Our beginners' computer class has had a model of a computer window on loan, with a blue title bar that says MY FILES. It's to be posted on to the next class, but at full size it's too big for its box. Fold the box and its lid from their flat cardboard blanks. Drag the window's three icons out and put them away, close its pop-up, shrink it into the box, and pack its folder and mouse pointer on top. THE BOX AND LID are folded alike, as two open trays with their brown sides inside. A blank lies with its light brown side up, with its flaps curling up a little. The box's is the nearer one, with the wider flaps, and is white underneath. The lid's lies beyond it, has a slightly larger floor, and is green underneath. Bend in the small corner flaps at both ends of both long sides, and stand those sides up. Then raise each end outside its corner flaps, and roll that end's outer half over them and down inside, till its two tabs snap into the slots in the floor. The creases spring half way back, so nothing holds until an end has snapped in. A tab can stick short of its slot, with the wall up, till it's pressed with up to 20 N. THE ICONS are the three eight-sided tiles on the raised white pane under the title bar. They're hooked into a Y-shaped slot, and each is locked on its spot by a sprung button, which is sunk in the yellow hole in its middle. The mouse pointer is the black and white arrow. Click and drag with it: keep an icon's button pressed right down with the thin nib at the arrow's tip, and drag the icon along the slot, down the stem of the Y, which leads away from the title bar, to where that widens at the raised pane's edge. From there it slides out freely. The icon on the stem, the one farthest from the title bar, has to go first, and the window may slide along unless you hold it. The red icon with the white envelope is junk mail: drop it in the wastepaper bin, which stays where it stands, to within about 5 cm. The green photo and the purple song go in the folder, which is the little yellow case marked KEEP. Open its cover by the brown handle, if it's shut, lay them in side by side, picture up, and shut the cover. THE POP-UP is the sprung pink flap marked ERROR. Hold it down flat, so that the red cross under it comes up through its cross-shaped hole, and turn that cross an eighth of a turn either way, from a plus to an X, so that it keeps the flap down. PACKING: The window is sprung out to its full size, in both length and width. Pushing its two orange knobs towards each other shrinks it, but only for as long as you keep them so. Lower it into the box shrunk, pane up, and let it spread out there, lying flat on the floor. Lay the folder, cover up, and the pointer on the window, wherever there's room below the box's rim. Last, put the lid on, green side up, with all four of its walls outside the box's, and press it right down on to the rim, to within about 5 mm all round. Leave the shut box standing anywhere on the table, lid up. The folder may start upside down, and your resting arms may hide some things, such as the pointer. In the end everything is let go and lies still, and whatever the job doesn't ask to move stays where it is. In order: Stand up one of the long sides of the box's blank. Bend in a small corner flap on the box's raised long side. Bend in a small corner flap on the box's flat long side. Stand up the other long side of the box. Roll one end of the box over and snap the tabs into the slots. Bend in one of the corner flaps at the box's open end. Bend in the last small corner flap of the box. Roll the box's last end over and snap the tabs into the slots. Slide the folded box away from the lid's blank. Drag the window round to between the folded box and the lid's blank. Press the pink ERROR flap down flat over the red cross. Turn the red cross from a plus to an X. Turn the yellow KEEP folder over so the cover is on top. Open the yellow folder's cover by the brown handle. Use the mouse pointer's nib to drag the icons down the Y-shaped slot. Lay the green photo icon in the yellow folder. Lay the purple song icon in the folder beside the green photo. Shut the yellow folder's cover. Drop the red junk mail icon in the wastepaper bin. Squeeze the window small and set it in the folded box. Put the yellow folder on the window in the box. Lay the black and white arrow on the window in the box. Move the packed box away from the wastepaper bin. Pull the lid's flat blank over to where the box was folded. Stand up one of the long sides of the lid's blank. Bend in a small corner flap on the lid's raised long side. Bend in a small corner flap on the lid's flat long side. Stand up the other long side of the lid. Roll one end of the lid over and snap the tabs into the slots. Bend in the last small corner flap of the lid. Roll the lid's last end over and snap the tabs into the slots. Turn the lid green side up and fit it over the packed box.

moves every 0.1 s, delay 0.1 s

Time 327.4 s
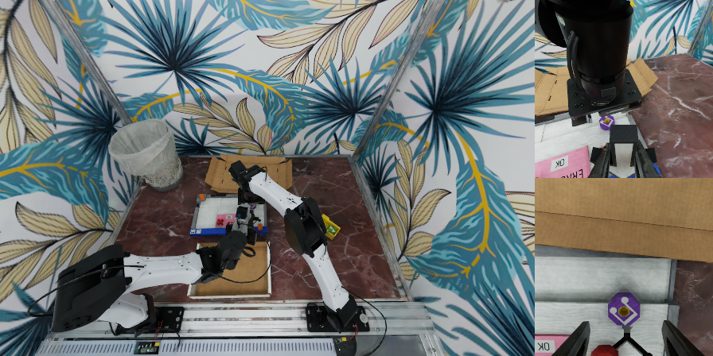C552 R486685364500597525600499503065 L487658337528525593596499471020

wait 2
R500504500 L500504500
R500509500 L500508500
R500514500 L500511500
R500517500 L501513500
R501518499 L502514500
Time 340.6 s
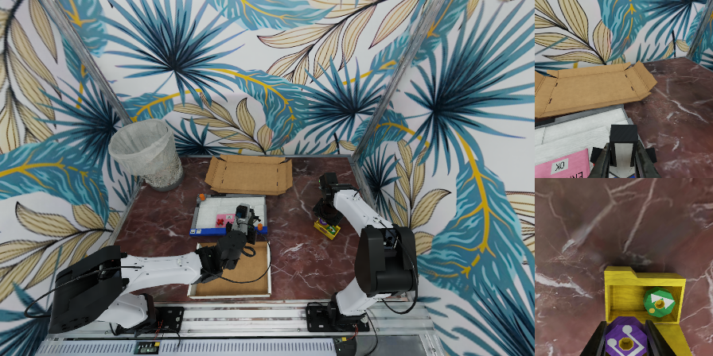C552 R562683342514598514573499432034 L488656337528524593596499471020

R501502499 L499503499
L499503499
L500503499
L499503500
R501506500 L499503500
R502511502 L499503499
R502510501 L500503499
R502512503 L500503499
R501513503 L499503500
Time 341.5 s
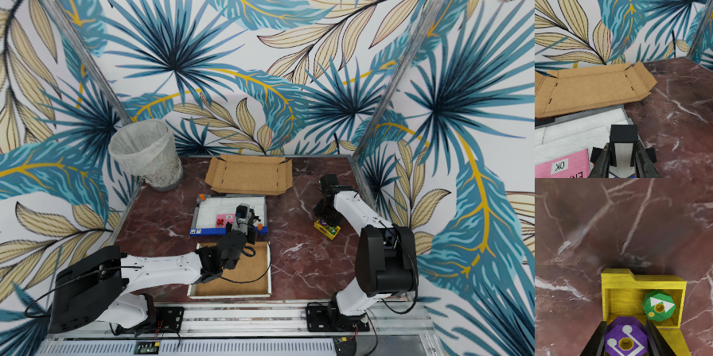C552 R562684342514598515573500432034 L488656337528524593596499471020

R501515503 L499503500
R501517502 L499503499
R502519502 L500503499
R502519501497499499500 L499503499
R501517501 L499503500
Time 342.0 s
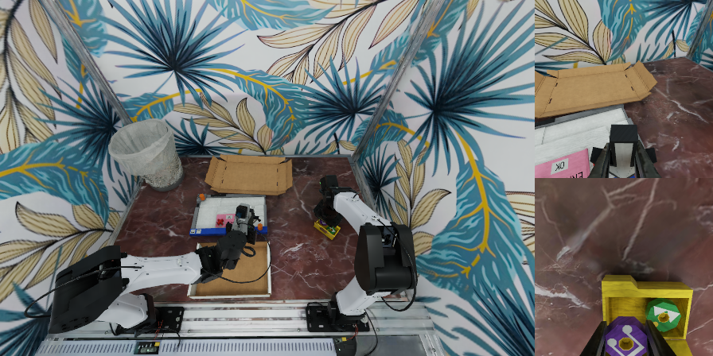C552 R563687343514598516573501431034 L488656337528524593596499471020

R501514501 L499503500
R501511500 L499503499
R501510499 L500503499
R501510498497499500500 L500503499
R501510498497499500500 L499503500
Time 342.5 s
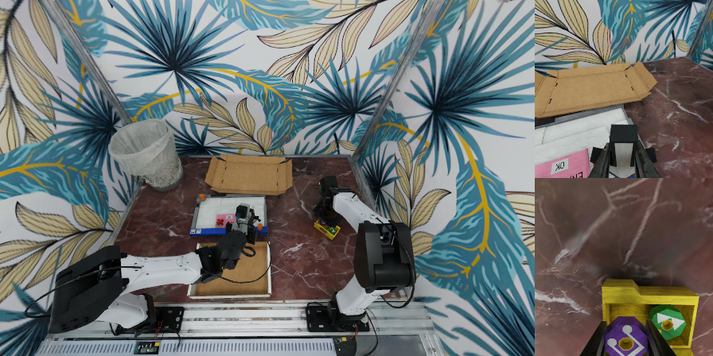C552 R563688344514598517573501432034 L488656337528524593596499471020

R500510498497500500500 L499503500
R499510498497500500500 L499503500
R499510498497499500500 L499503499
R499510498497500500500 L500503500
R499510497496500500500 L499503500
R499509497496499500500 L499503499
R499510497496500500500 L499503499
R499509498496500500500 L500503499
R499509498496499500500 L499503499
R499509498497499500500 L499503499
R499509498497500500500 L499503500
R499509498497500500500 L500503499
R499509498497500500500 L499503499
R499509498497500500500 L499503500
R499509498497500500500 L499503500
R499508498 L499503499
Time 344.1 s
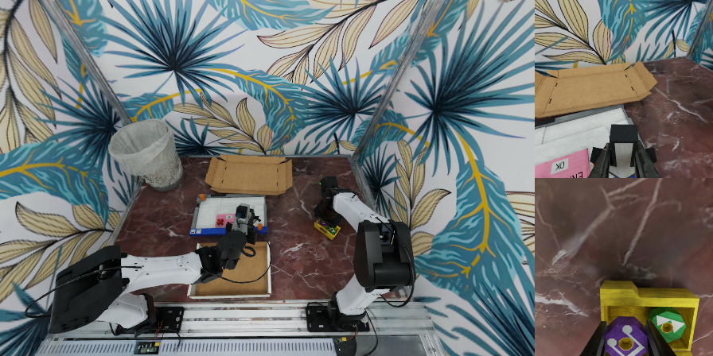C552 R563689344514598516573500432034 L488656337528524593596499471020

R499505498 L499503499
R499502499 L499503500
L499503499
L499503500
R499500499 L499503500
R498500498 L499503499
R497500496 L499503499
R497500495 L499503499
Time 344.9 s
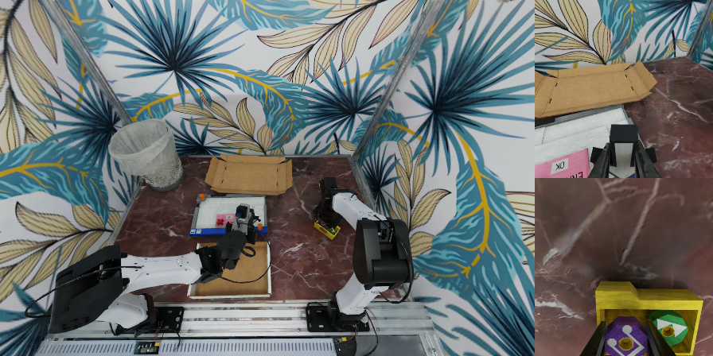C552 R563691343514598514573499432034 L488656337528524593596499471020

R496499496 L499503499
R495497497 L499503500
R495496498 L500503500
R497495499 L500502500
R497494500
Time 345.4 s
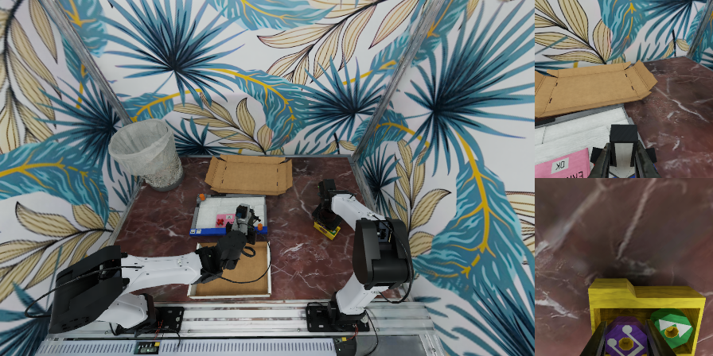C552 R563692341514598512573498432034 L488656337528524593596499471020

R497494500
R497494500
R497494500
R497494500
R498494500
R500494500
R500495500
R501497499
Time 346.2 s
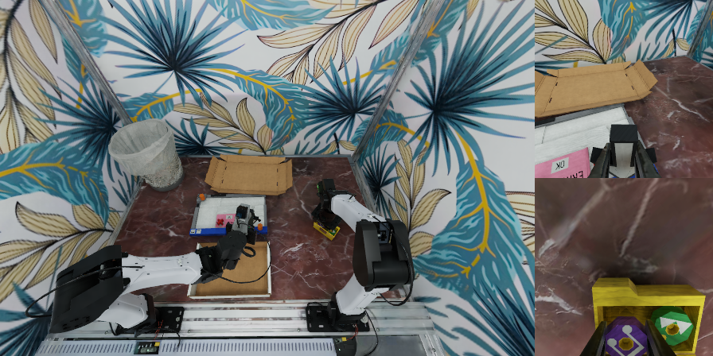C552 R562691341514598514573499431034 L488657337528524593596499471020

R501499499
hold
R500500498
R499500498
R498500498
R497499498
R498499498
R500499498
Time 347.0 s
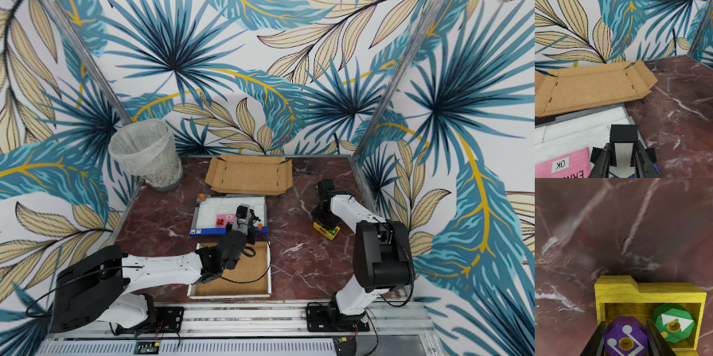C552 R561691341514598514573499432034 L488657337528524593596500471020

R501499498
R501499498
R501499499
hold
hold
hold
R501499499
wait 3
R501499500500500499514
hold
R501499500500499500495
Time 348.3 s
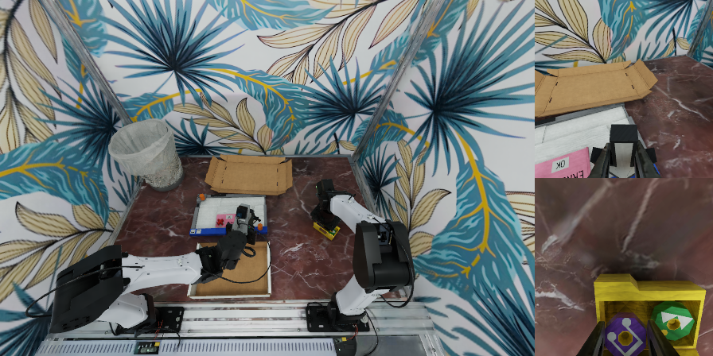C552 R561691341515598514573499431042 L488657337528524593596500471020

R500500502501499500492
R500500502501499500492
R499500502
R499500502
R500500502
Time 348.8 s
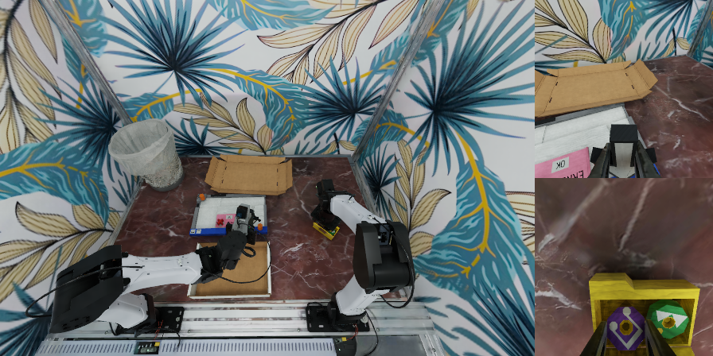C552 R561691340515598513573498431034 L488657337528524593596500471020

hold
R499500502
R499500502500499500513
R500500502500499500513
R500500502501499500508
R500500503
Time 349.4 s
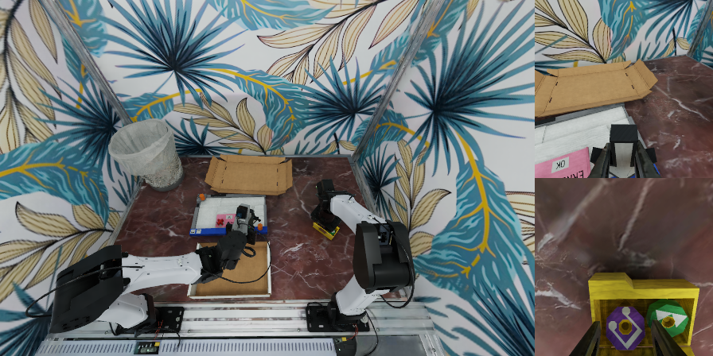C552 R561691340515598513573498431046 L488657337528524593596500471020

R499500503
R500500502
R500490502
R500480502
R500471503
R499465506
R499474506
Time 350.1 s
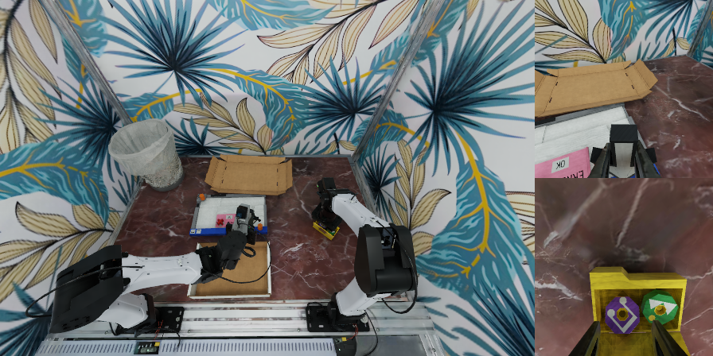C552 R561686340515598513573498431047 L488657337528524593596500471020

R499486503
R500496500
R500498502
R499497505
R499497505
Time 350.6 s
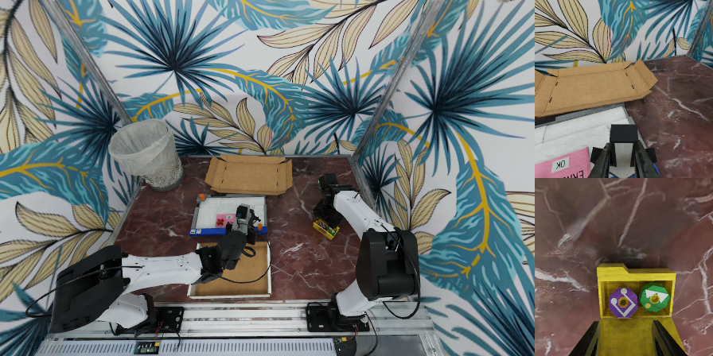C552 R561682339515598513573498431047 L488657337528524593596500471020

R499497506
R499497506
R499497506
R499497507
R499497506
R499497506
R499497507
R499499505495499506500
R498501503489499511500
R497504503484498516500
R497511498480498518500
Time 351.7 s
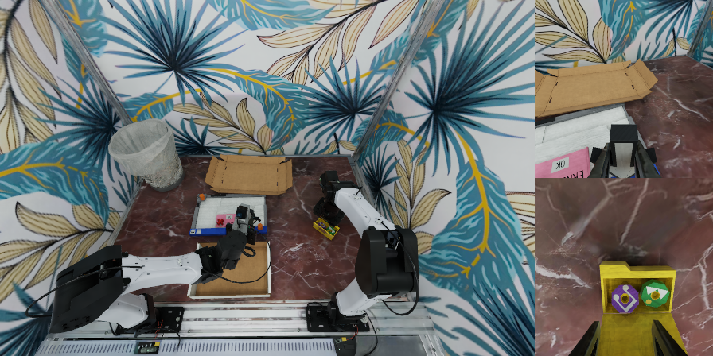C552 R561680340511599510573499431047 L488657337528524593596500471020

R494513492478497520500
R491512490477496521500
R491511491480496520500
R492512491482497518500
R493510491487497513500
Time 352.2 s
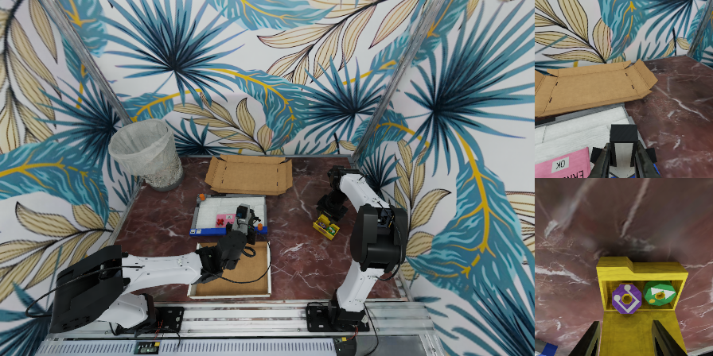C552 R561683341492599487573498432047 L488657337528524593596500471020

R494509493491498510500
R495510496495498507500
R496512499497499505500
R498513499497499504500
R498513499497500504500
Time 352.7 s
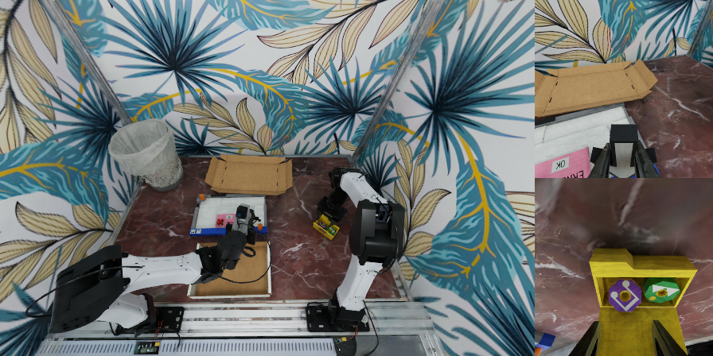C552 R560684339486597481575498434047 L488657337528524593596500471020

R498513498496500504500
R498512498496500504500
R498512497496500504500
R498512498496500504500
R498512498496500504500
R498512497496500504500
R498512497496500504500
R499512497496500504500
R499512498496500504500
R499512497496500504500
R499512497496500504500
R499512497496500504500
R499512497496500504500
R499512497496500504500
R499510498496499503500
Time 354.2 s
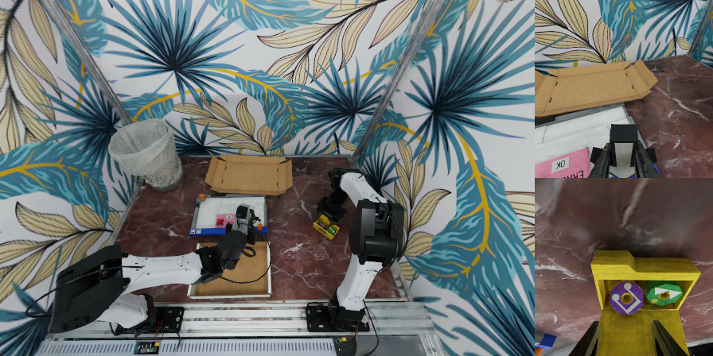C552 R560685339485597481575498433047 L488657337528524593596500471020

R498506499498499502500
R498501500
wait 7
R500501500
R500504500
R501506500500500500495
